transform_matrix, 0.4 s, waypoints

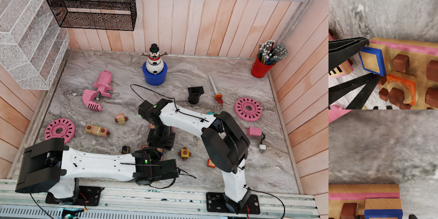R 187 -18 40, -26 3 -96, -15 -99 1, 42. L 150 15 68, 58 -2 -81, -78 27 -57, 7. Camera -91 -30 853, 50 1 -86, 4 -100 2
right matrix: 0.953 -0.153 -0.261 0.187 -0.150 -0.988 0.032 -0.018 -0.263 0.009 -0.965 0.040; gripper: 0.042
left matrix: -0.233 -0.779 0.583 0.150 -0.963 0.270 -0.023 0.015 -0.139 -0.566 -0.812 0.068; gripper: 0.007

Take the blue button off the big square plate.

right matrix: 0.954 -0.156 -0.254 0.187 -0.151 -0.988 0.040 -0.018 -0.257 0.000 -0.966 0.042
left matrix: -0.226 -0.780 0.583 0.151 -0.963 0.270 -0.013 0.019 -0.147 -0.564 -0.812 0.066
